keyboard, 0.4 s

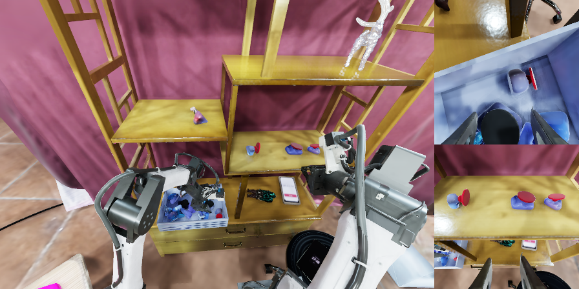R 273 344 326, -7 47 88, 100 -1 9, 29. L -7 683 418, 55 84 -3, -18 8 -98, 57. Camera 724, 2 63 78, 100 -3 0

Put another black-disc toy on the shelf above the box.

L> d1 f1 x5
